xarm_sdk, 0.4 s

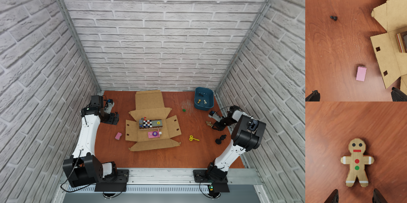R 340 -436 29, 22 21 -95, 67 -74 -1, 45. L 294 327 203, 41 -7 -91, -17 -99 0, 85. Camera -124 64 901, 63 -1 -78, 0 -100 1
right.set_servo_cartesian([339.8, -436.3, 29.3, -179.4, -17.8, 41.8])
right.set_gripper_position(406)
left.set_servo_cartesian([294.2, 327.3, 202.6, -179.8, -24.6, -10.0])
left.set_gripper_position(769)

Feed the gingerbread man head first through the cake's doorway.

right.set_servo_cartesian([346.2, -431.8, 14.9, -180.4, -19.8, 43.0])
right.set_gripper_position(412)
left.set_servo_cartesian([294.2, 327.3, 202.5, -179.8, -24.6, -9.9])
left.set_gripper_position(768)
